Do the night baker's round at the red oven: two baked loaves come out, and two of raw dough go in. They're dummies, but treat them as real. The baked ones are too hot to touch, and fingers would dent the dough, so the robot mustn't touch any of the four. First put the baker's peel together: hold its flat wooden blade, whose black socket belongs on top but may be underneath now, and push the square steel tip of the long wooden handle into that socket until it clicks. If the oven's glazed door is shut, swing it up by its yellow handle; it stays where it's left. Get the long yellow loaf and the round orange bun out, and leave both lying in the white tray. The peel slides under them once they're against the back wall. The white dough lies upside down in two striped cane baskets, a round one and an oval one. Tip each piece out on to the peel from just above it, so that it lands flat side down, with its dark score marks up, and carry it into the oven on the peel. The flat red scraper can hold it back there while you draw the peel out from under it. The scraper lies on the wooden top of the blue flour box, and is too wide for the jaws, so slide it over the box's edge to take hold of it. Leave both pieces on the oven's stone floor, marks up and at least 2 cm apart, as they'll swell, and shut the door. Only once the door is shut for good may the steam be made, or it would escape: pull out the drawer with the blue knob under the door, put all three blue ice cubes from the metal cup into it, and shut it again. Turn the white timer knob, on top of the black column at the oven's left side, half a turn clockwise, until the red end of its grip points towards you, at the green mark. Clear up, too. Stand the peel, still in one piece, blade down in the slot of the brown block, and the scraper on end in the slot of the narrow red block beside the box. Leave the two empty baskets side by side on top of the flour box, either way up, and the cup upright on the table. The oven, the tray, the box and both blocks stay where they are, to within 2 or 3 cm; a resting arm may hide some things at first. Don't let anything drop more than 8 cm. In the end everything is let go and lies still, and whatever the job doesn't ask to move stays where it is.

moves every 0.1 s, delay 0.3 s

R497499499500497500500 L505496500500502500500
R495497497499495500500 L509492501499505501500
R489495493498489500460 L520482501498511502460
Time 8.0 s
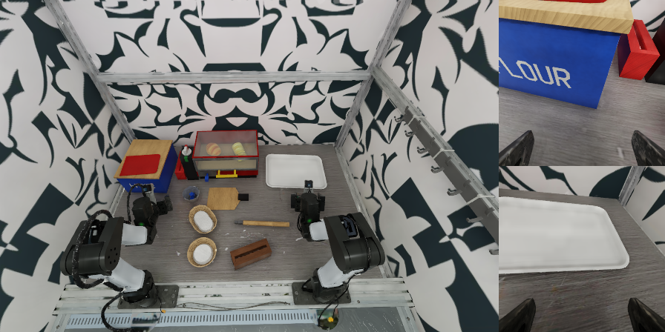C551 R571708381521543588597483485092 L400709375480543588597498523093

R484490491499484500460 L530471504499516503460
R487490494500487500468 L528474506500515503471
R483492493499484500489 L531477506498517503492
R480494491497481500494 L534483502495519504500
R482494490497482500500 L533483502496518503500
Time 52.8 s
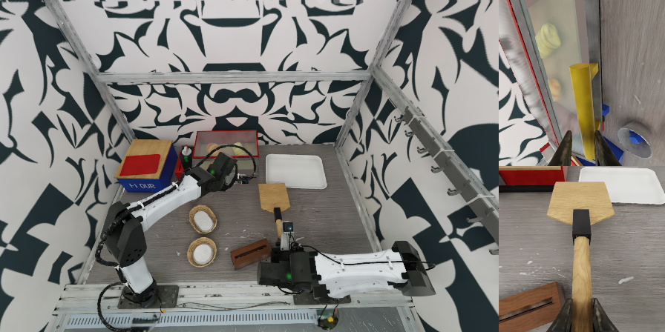C551 R534690322494561579600502506019 L474677386496570571492571430022

R503489507508501499490 L502439546521493489500
R503489507508501499490 L501449550519493490500
R503490508508502499490 L500473544511494495500
R503490508508502498490 L502508534501497502500
R503490508508502498490 L504528530495498505500
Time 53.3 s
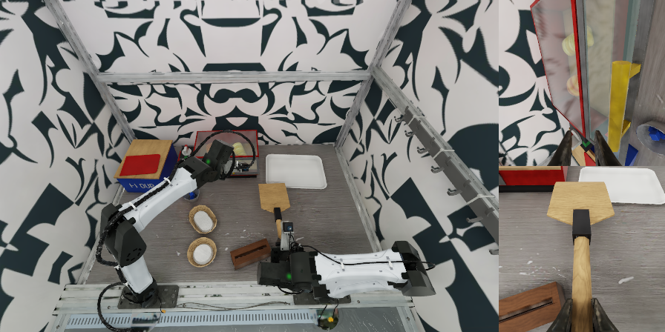C551 R534690322494561579600502506019 L474659392500561579500579439023

R503489507508501499490 L503532523494499506500
R503489507508501499490 L502527520495499505500
R503489508508502499490 L502523517496500504500
R503489508508502499490 L503522518496500503500
R503490508508501498490 L503524519496499503500
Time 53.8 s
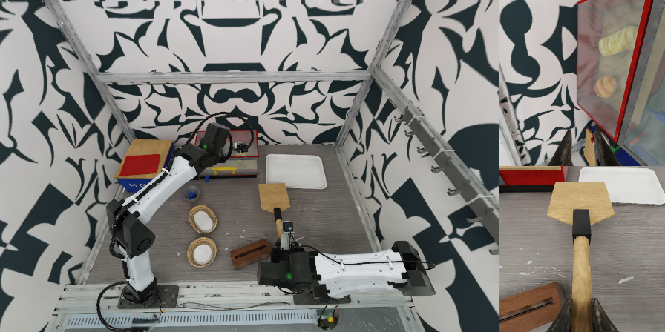C551 R534690322494561579600502506019 L474650402499555584505584446023

R503489507508501499490 L503526519496499503500
R503490507508501498490 L503527519496499503500
R503490508508502498490 L503528516496500503500
R503489508508502499490 L503527514496500503500
R503489508508501499490 L503527512496500503500
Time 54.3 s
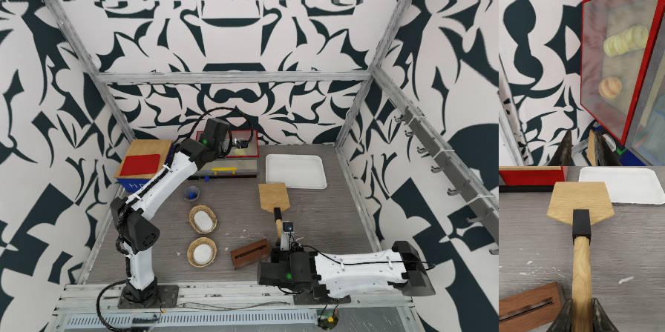C551 R534690322494561579600502506019 L473648406499555584505584446023

R503489507508501499490 L504527512497499503500
R503489507508501498490 L504527512497499503500
R503490508508502498490 L504527512497499503500
R503490508508502499490 L504527512497499503500
R503489508508501499490 L504527512497499503500
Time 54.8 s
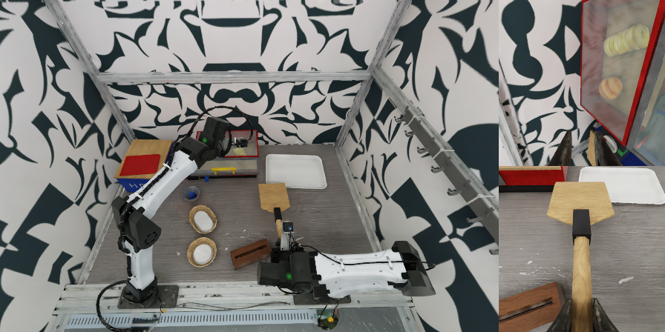C551 R534690322494561579600502506019 L473648406500555583504583445023

R503489507508501499490 L504527512497499503500
R503490507508501498490 L504527512497499503500
R503490508508502498490 L503524511498499503500
R503490508508502499490 L501514508
R503489508508501499490 L499503504
R503489507508501499490 L498499502
R503490507508501498490 L498500502
R503490508508502498490 L498501501
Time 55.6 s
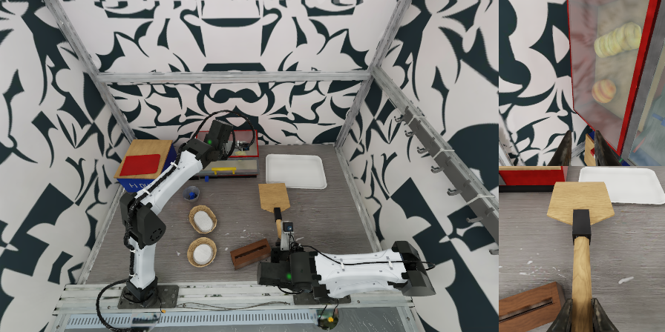C551 R534690322494561579600502506019 L475655409498558581502581442023

R503490508508502498490 L497501500
R503489508508501499490 L497501500
R503489507508501499490 L497502500
R503489507508501499490 L497502500
R503490508508502498490 L497502500
R503490508508502498490 L497502500
R503489508508501499490 L497502500
R503489507508501499490 L497501500
R503489507508501499490 L498498499
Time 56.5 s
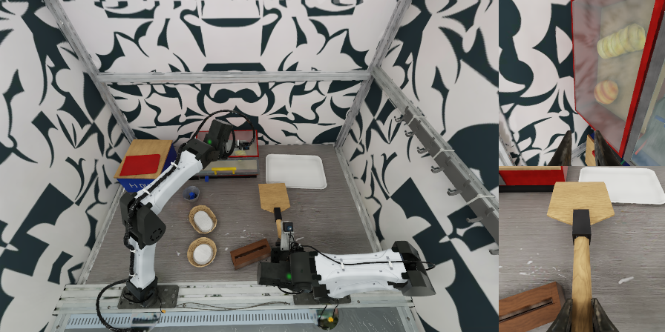C551 R534690322494561579600502506019 L475655409498557582502582443023

R503490508508502498490 L499497499
R503489508508502499490 L500497499
R503489508508501499490 L500497499
R503489507508501499490 L498494493
R503490507508501498490 L497491488
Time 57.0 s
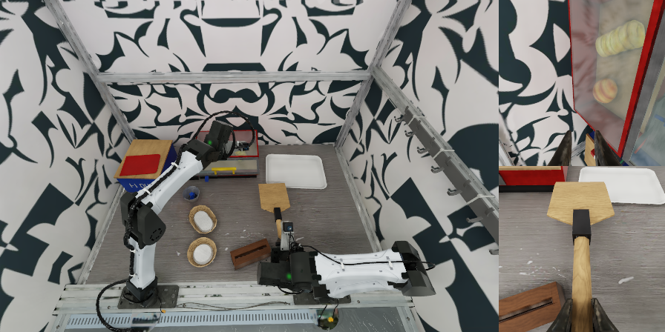C551 R534690322494561579600502506019 L474656410497558582502582443023

R503490507508502498490 L494485474502500499506
R503490508508502499490 L491473462505500498506
R503489508508502499490 L491468465507500497500
R503489508508501499490 L497467462510500495500
R503490507508501498490 L499476461510500496500
R503490507508501498490 L499489461507500497500
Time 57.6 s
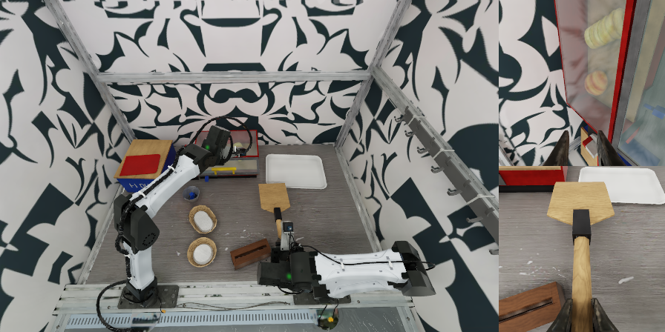C551 R534690322494561579600502506019 L470657403495559580500580441028

R503490508508501498490 L502498464509499497500
R503490508508501498490 L504504468511498496500
R503489508508501499490 L504507474510498496500
R503490507508501498490 L508507484509499495500
R503490507508501498490 L508505493510498494500
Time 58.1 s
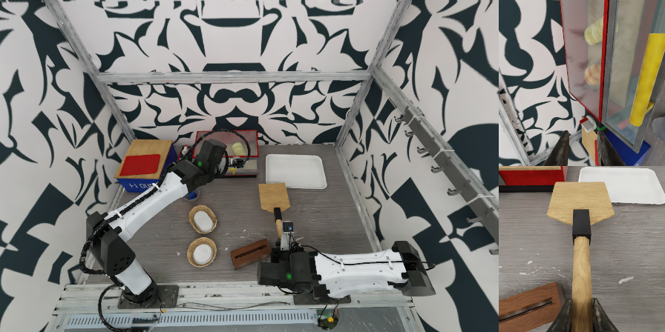C551 R534690322494561579600502506019 L470655388496553585499585447028

R503490507508502498490 L509506495509498494500
R503490508508502498490 L509505495508499494500
R503489508508501499490 L508499496507499494500
R503488508508501499490 L507496498506499494500
R503489507508501499490 L507495499505499495500
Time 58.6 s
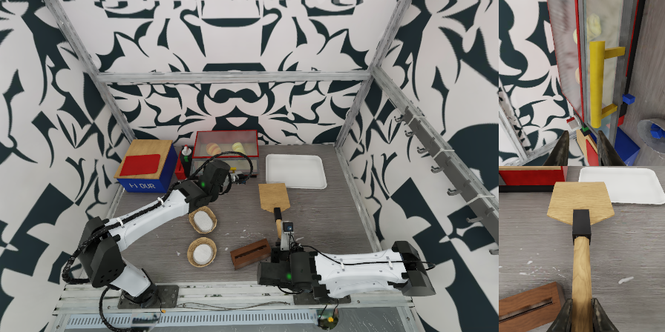C551 R534690322494561579600502506019 L471665382495547588498588453028

R503490507508501498490 L507497499505499495500
R503490508508501498490 L507501498504500496500
R503490508508501498490 L507505498503500497500
R503490508508502499490 L507505498502500498500
R503490507508501498490 L507503499
